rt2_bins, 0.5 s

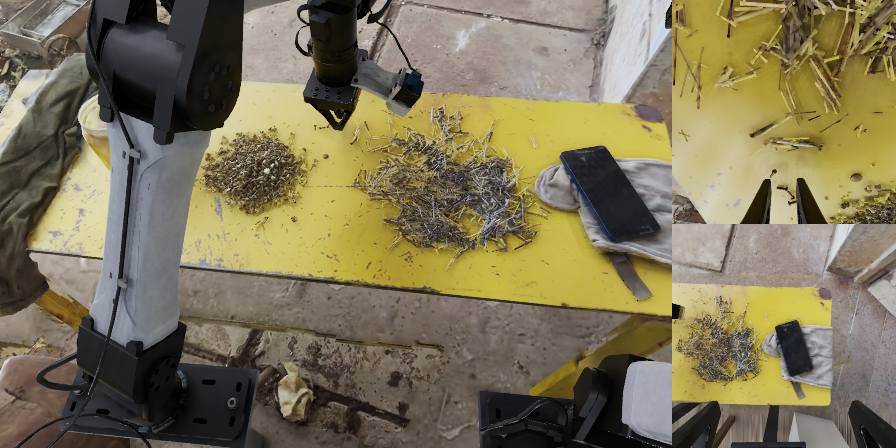R 273 -272 306, 48 0 -88, -1 -100 -1, 95. L 413 66 24, 2 0 -100, -98 18 -2, 20. Camera -79 -5 551, 50 9 -86, 10 -99 -5

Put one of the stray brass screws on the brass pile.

0 128 128 128 128 128 128 0 128 127 128 128 127 128 204
